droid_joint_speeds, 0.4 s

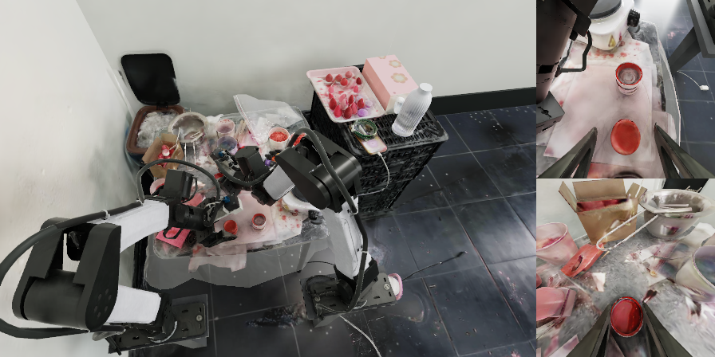R joints 32 120 50 37 -16 -9, 391 71 13, 54 66 -52, 77 -64 -1, 36. L joints -17 83 32 -20 41 61, 215 50 42, 6 -70 -71, -100 -9 1, 69. Camera -123 -2 775, 54 -8 -84, -15 -99 0

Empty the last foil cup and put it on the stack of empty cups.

[0.00, -0.12, 0.06, -0.06, -0.01, 0.01, 0.67, 0.01, -0.10, 0.11, -0.11, 0.01, 0.01, 0.22]
